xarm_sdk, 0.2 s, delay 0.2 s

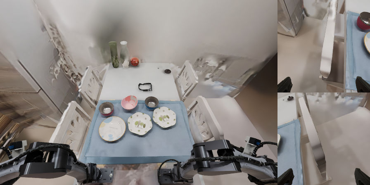R 114 -535 197, 85 -16 -49, -29 -93 -20, 93. L 68 497 210, 80 3 -59, 16 -97 16, 93. Camera -118 -12 870, 68 0 -73, 0 -100 1
right.set_servo_cartesian([113.6, -535.3, 197.4, -158.0, -57.7, -36.4])
right.set_gripper_position(844)
left.set_servo_cartesian([67.9, 496.8, 209.7, 164.5, -52.1, 21.6])
left.set_gripper_position(845)

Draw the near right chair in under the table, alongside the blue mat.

right.set_servo_cartesian([114.5, -533.3, 196.1, -155.8, -57.4, -38.4])
right.set_gripper_position(850)
left.set_servo_cartesian([68.0, 496.2, 209.0, 164.3, -52.0, 21.8])
left.set_gripper_position(850)
